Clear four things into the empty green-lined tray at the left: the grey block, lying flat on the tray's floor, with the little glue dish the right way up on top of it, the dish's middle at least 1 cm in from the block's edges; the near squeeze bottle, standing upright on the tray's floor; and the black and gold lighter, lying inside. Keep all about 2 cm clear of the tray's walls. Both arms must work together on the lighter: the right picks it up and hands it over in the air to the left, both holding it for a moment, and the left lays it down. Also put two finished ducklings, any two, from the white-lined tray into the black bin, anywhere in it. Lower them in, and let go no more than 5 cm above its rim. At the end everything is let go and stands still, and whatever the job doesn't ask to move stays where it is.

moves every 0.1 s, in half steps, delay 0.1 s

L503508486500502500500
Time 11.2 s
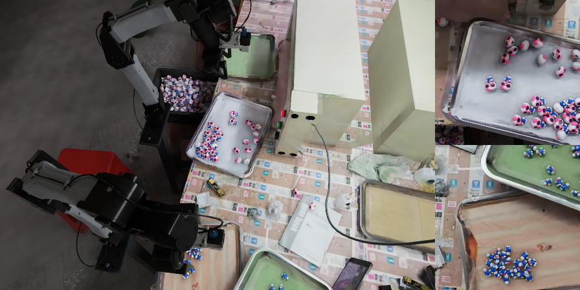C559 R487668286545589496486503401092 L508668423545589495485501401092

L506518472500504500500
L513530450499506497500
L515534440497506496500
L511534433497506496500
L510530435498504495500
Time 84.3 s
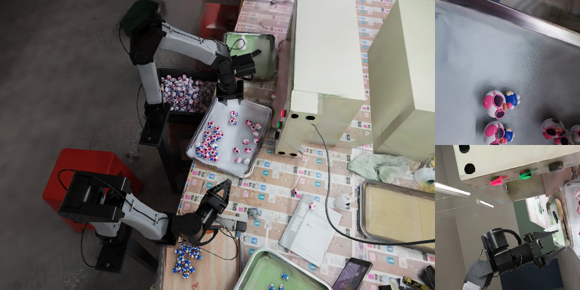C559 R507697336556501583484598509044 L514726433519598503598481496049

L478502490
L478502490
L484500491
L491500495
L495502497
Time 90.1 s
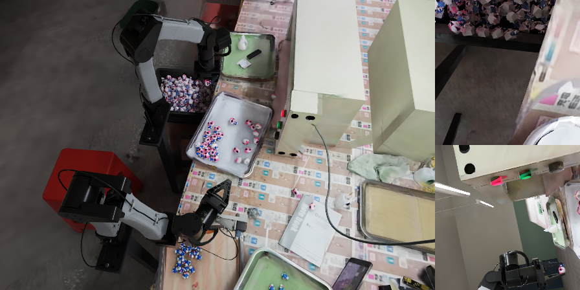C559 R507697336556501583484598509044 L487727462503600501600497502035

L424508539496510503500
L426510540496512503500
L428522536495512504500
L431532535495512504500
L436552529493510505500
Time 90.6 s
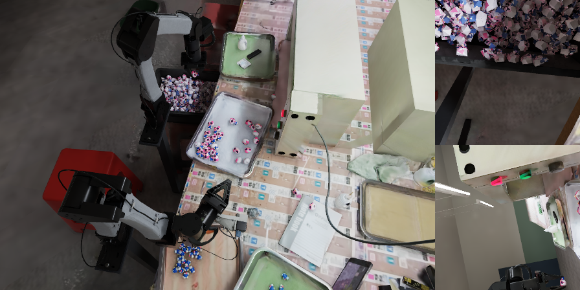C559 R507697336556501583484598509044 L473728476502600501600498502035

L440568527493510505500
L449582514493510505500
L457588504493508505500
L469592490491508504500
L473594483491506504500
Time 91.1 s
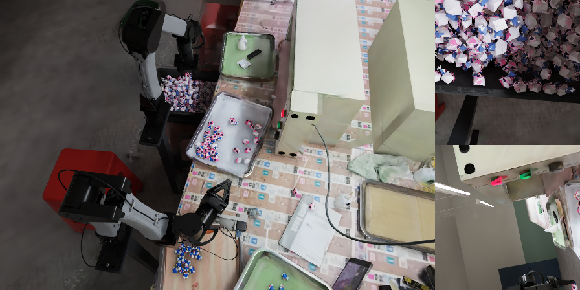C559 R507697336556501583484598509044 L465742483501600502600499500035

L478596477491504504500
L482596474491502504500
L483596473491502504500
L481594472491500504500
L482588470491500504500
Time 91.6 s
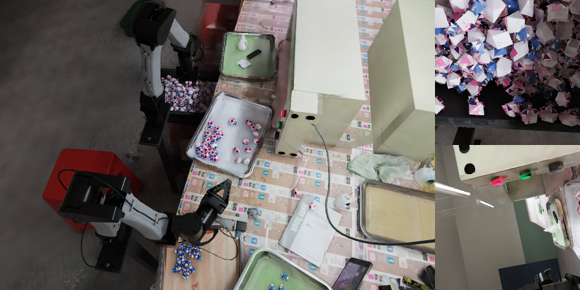C559 R507697336556501583484598509044 L465761484501600502600499498035

L482578470491500504500
L481564472492500502500
L483554473494500503500
L483546473494500503500
L483540473492500502500
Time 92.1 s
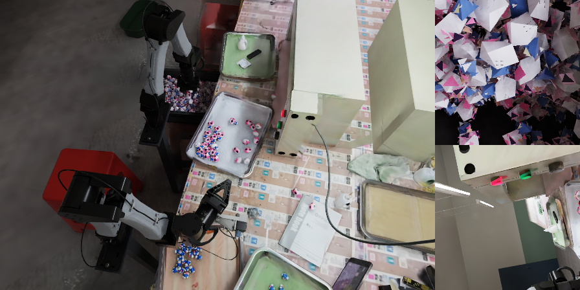C559 R507697336556501583484598509044 L465773484501600502600499498035

L483534473492500502500
L485528474495500502500
L486520476
L485520474494500503500
L485522474492500502500
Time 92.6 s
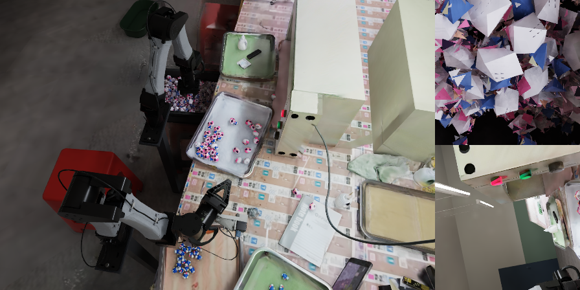C559 R507697336556501583484598509044 L465777483500600501600500498035

L484526475494500503500
L486522479
L488514480495500502514
L488510480495500502513
L489508483496500500509
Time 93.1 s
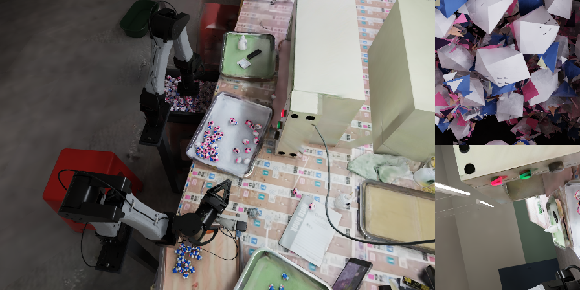C559 R507697336556501583484598509044 L464780483500600500600500498047

L487508482
L489506483
L488506480
L490506481
L492504485
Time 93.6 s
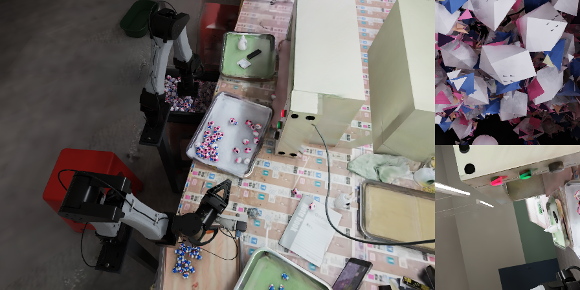C559 R507697336556501583484598509044 L463780481499600499600501498047

L498502492
L500502496
hold
hold
hold
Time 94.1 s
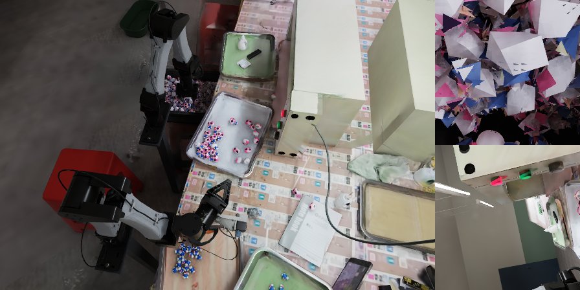C559 R507697336556501583484598509044 L462781480499600498600501498047

L502482501505500498500
L502464501509500496500
L502434505515508494500
L509408521521514491500
L511400522518526492500
L508402515512536495500
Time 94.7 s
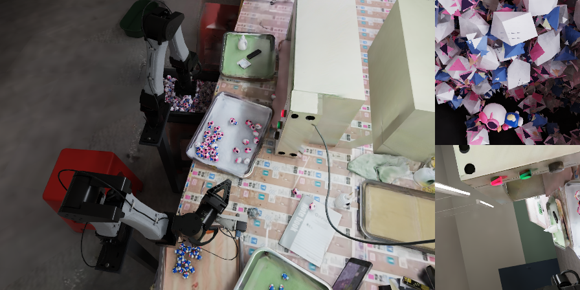C559 R507697336556501583484598509044 L462770480502600504600498492047

L507404513511542497500
L508402518512546495500
L513398526515546494500
L516394534515546492500
L520390538519548490500
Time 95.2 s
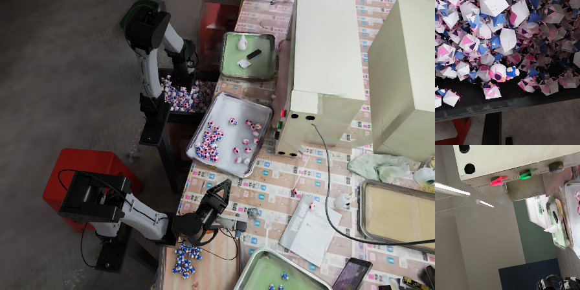C559 R507697336556501583484598509044 L461754477503600502594498467047

L521390537519550490500
L525392525518552492500
L529392518518554492500
L538400505519558490500
L548408496519560490500
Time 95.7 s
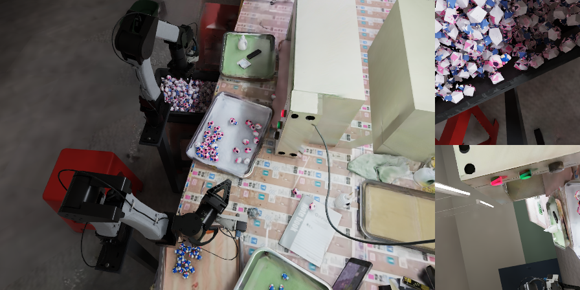C559 R507697336556501583484598509044 L462737477506600504580497441047

L559422480517562489500
L565432469516560491500
L569446458516556491500
L571454452515552490500
L570466447512548491500
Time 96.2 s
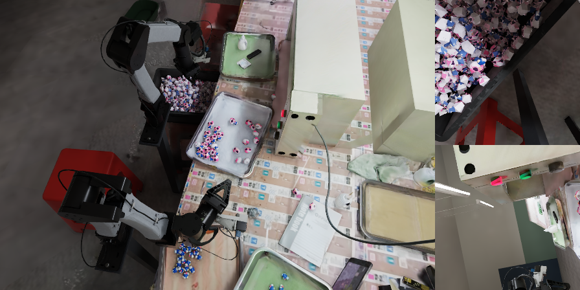C559 R507697336556501583484598509044 L473728468511599506552499415047

L563476439508544493500
L560484432507542495500
L557488429507542495500
L554490429506540497500
L555490432507538495500
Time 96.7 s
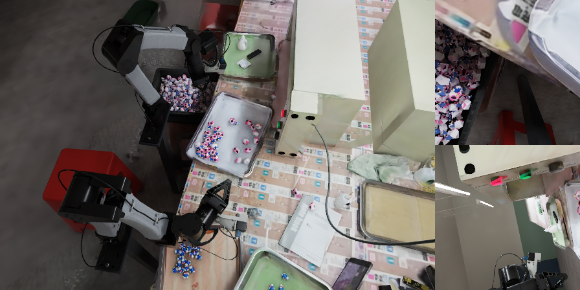C559 R507697336556501583484598509044 L485727454515599504522501402047

L555490437509536496500
L555492437509534496500
L555492437509534496500
L557492437507534495500
L561488438507534495500
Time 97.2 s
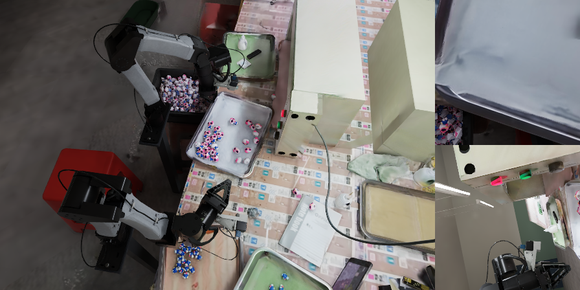C559 R507697336556501583484598509044 L495728439516599502493503400047

L565484444508532493500
L557476463507524490500
L553474470507520490500
L549474472506518489500
L550476470506518489500
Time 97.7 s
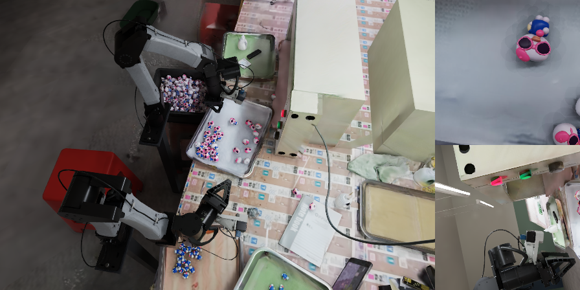C559 R507697336556501583484598509044 L501729430515599501477504403047

L546476475506518489500
L542474477506516489500
L540474481506514489500
L539474483506512489500
L536476483505512491500
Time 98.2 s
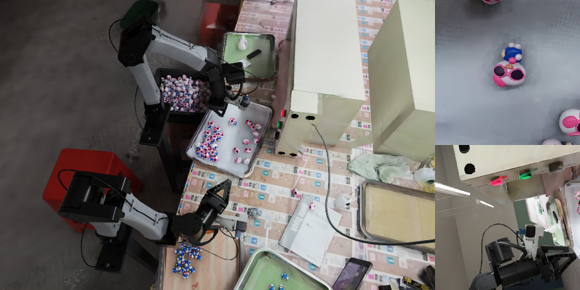C559 R507697336556501583484598509044 L505729426516599500468505405047

L536476483503512490500
L536476483503512490500
L533474486504508488500
L531474489504506488500
L526474494503504490500
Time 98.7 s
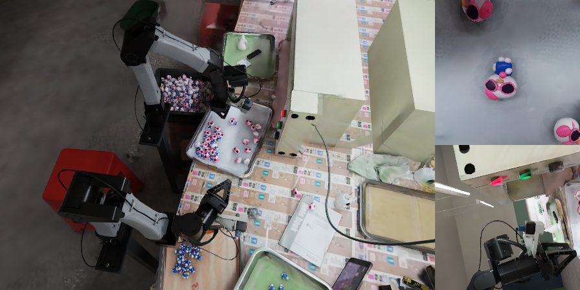C559 R507697336556501583484598509044 L507729424516599500463506407047

L526474494503504490500
L526474494503504490500
L525474495503504490500
L518480496502502492500
L510488499
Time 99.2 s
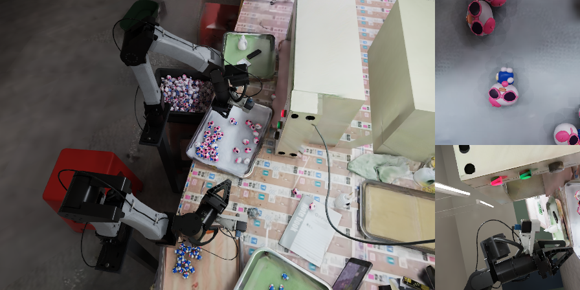C559 R507697336556501583484598509044 L510727423519598500462507408047

L505494498
L504494500
L503496499
L503496499
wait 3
L504514500501500507500
L510532503500500513500
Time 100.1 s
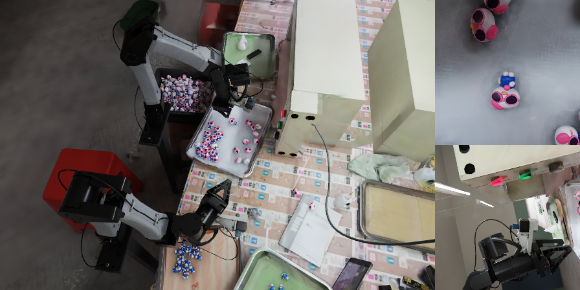C559 R507697336556501583484598509044 L511726423520598501462509408047

L512552504500500521500
L504562505500500525500
L506554506499500522500
L506540506500500516500
L502536505499500515500
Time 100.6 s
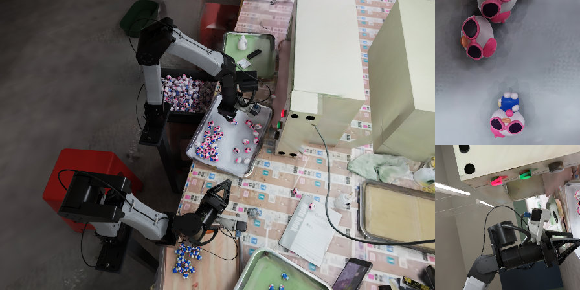C559 R507697336556501583484598509044 L514734423510600501461504408047

L497534505500500513500
L495532504500500513500
L494528506500500513500
L494528506501500512500
L491530504500500513500
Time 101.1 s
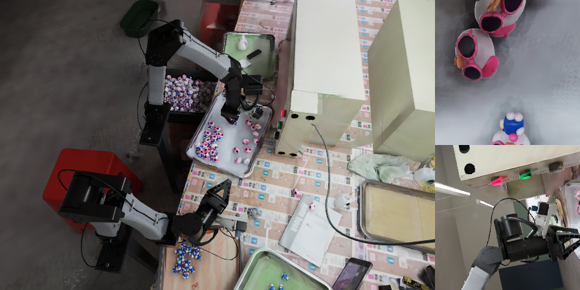C559 R507697336556501583484598509044 L515738423505600500461502408047

L488532505500498513500
L488526505499498511500
L488518505500500509500
L490514506499500506500
L490514506499498506500
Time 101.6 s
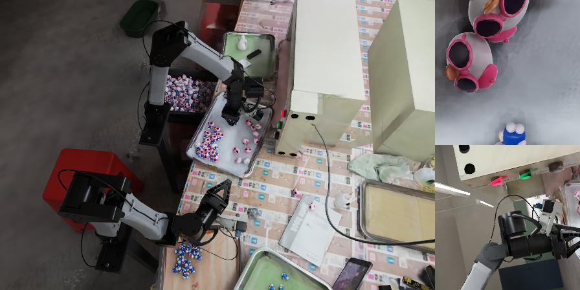C559 R507697336556501583484598509044 L515740423502600500460501408047

L490514506499498506494
L491514504501498507494
L491514504501500507488
L492510502500500504488
L495504502499500502488
L496502503499500502488
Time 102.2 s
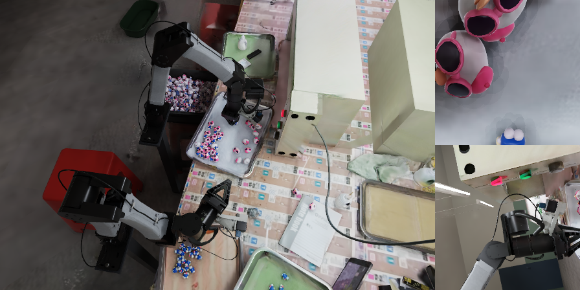C559 R507697336556501583484598509044 L515742423500600500460500408030

L496502503499500502488
L496502503501500503488
L496502503499498502494
L499502502500498500494
L499502502500498500494
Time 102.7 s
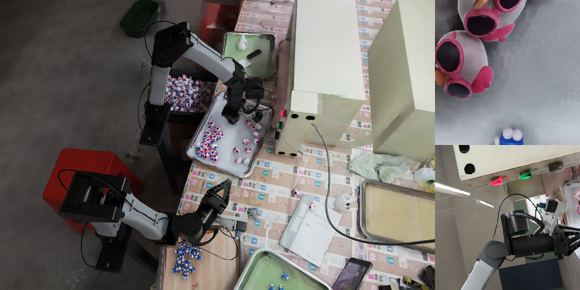C559 R507697336556501583484598509044 L515742423500600500460500408025

L497502501501500503504
L496502500
hold
L500484500501500494500
L500466500499500488500
L497438501500500484500
L494412503501500482500
L481414519500488487500
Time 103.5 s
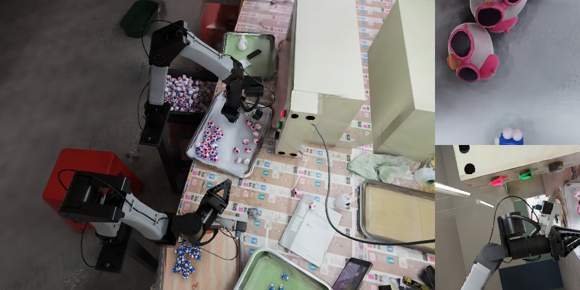C559 R507697336556501583484598509044 L513736424502600500461501408025

L472428535501478489500
L464448549500468491500
L455464553500462491500
L442482553498460495500
L428496552498460499500
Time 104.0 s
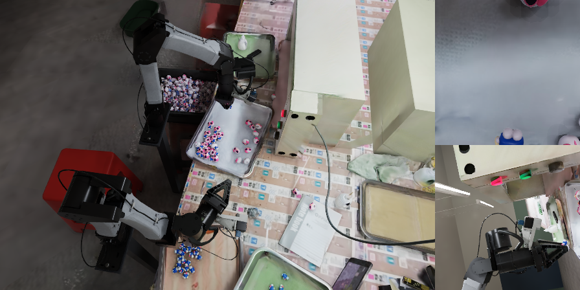C559 R507697336556501583484598509044 L507727433505600501476502403025

L427498551497460501500
L429496550498462499500
L430496549498462499500
L431498547498462499500
L431500547498462499500
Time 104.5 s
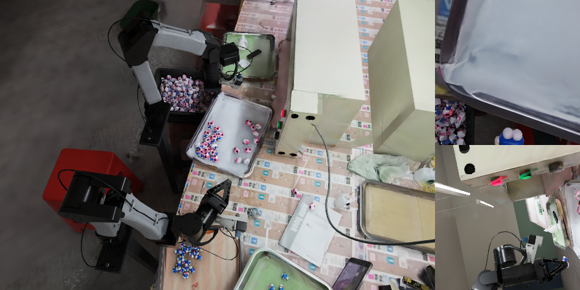C559 R507697336556501583484598509044 L494727446503600502504502400025

L432500545498462499500
L433498543498464499500
L433500543497464501500
L433500543498466499500
L433502543498466499500
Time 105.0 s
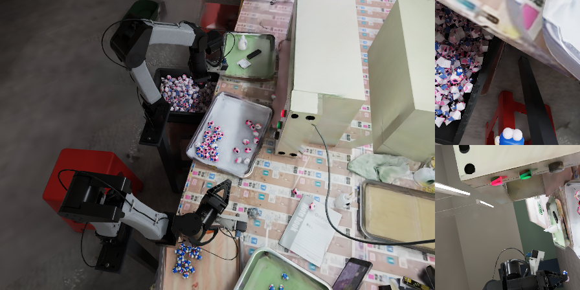C559 R507697336556501583484598509044 L479727461501600502536501407025

L434500542498468499500
L436500543498468499500
L438504544497468501500
L441506545497468501500
L445516547497464501500
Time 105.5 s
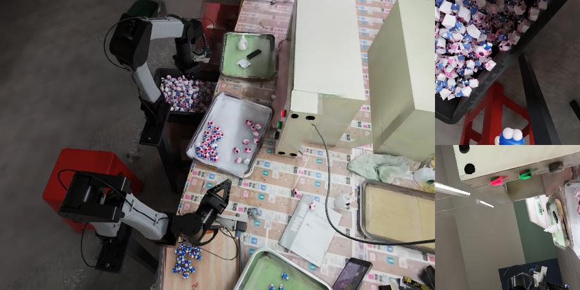C559 R507697336556501583484598509044 L464729471499600499560500420025

L451518553500460500500
L460530553504466497500
L465540552505472498500
L473554538505484498500
L477568522502492501500
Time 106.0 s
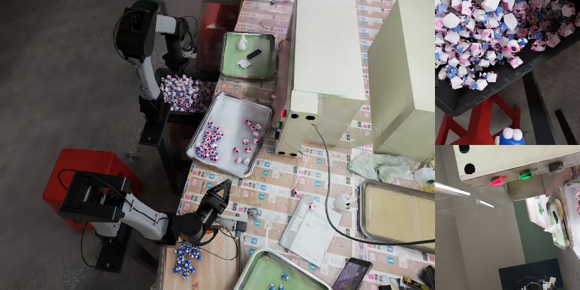C559 R507697336556501583484598509044 L455737482500600500576500436025

L484580500
L486586488495500502500
L491588484495502502500
L493586480495502502500
L495586477495502502500
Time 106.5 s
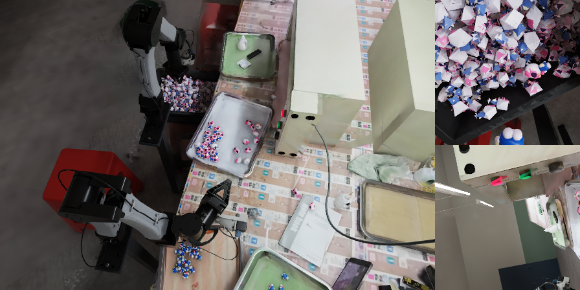C559 R507697336556501583484598509044 L453754485500600501578501437025

L495586477
L495582479
L495572477495502502500
L495556479
L495546479
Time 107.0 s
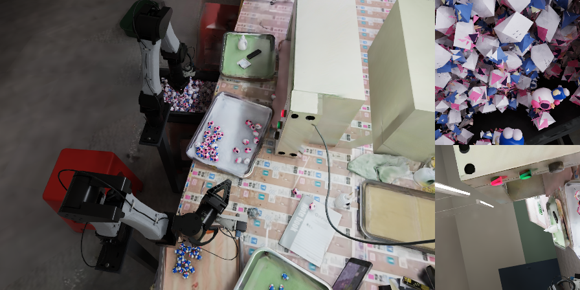C559 R507697336556501583484598509044 L453770484500600500578500437025

L496538482
L496532482
L496526482
L497522485
L497514485
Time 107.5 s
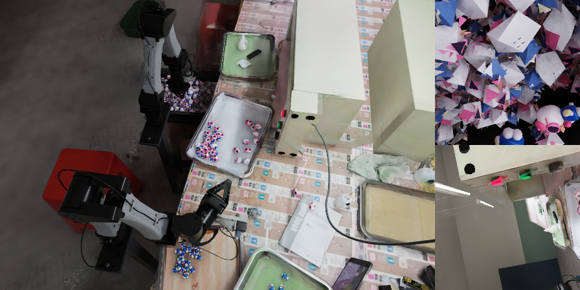C559 R507697336556501583484598509044 L453777484500600500578500437025

L497514485
L498514487
L497518485
L497516485
L496510486498502499517
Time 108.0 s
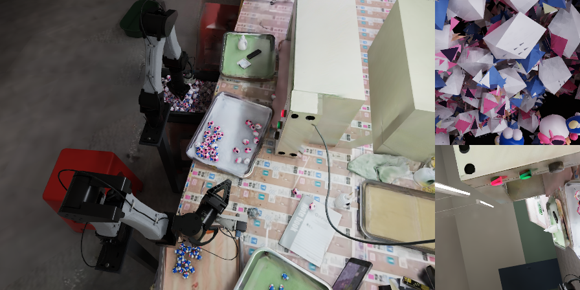C559 R507697336556501583484598509044 L453780484500600499578500437025

L496506486498502499517
L498502487498502499511
L498502487
L499502486
L499502486
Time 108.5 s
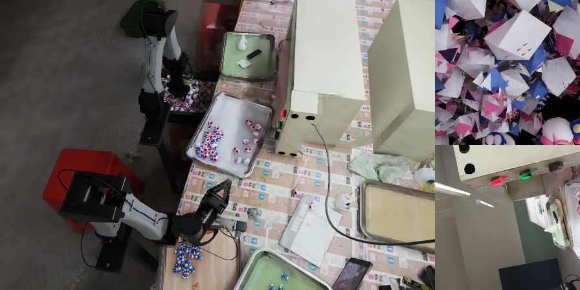C559 R507697336556501583484598509044 L452780484499600499578500437041

L499502488
L501500494
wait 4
L502484501
L502468501
L503444504
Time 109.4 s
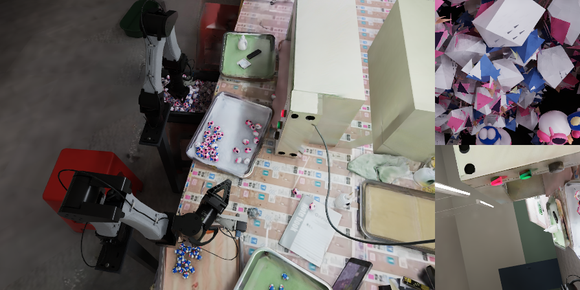C559 R507697336556501583484598509044 L452780481499600498577499437041

L505422512
L507414517507500499500
L507414517507500499500
L506414519508500498500
L506412526510498499500
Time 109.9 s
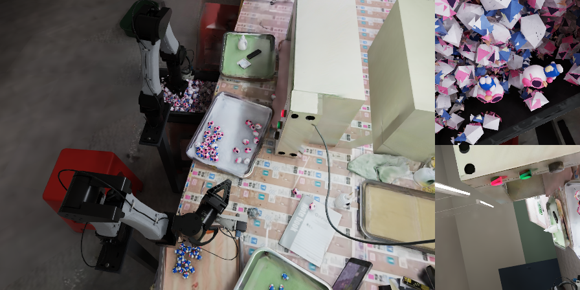C559 R507697336556501583484598509044 L451767479498600494577498437041

L509410534513500498500
L510410540514500496500
L509422537513500498500
L510434535513500498500
L508454532511500497500
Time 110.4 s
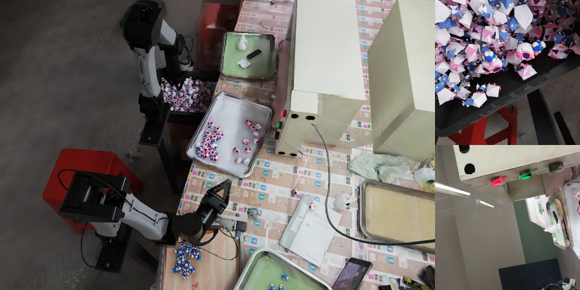C559 R507697336556501583484598509044 L451752479498600495577498437041

L507466529511500497500
L508474527510500499500
L509476525510500499500
L509476525510500499500
L506476526510498499500
L505480523508498498500
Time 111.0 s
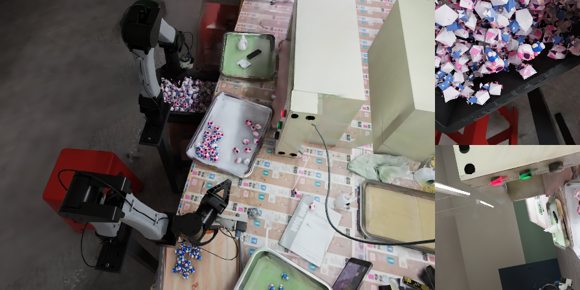C559 R507697336556501583484598509044 L451750481499600496577499437041

L502488513
L501496503
hold
hold
hold
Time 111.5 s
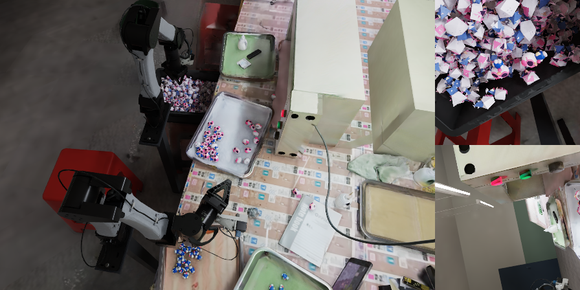C559 R507697336556501583484598509044 L452748483499600499577500437041

hold
hold
hold
hold
hold
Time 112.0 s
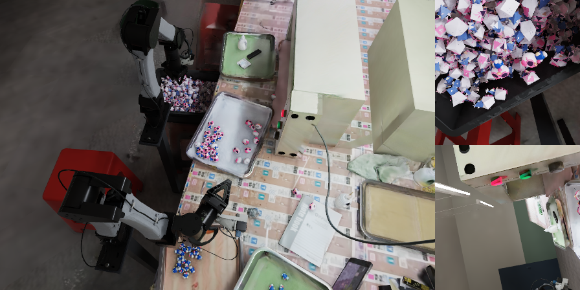C559 R507697336556501583484598509044 L452748483499600499577500437041

hold
hold
hold
hold
hold
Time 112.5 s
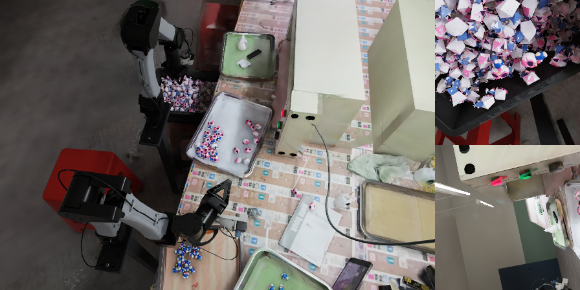C559 R507697336556501583484598509044 L452748483499600499577500437041

done
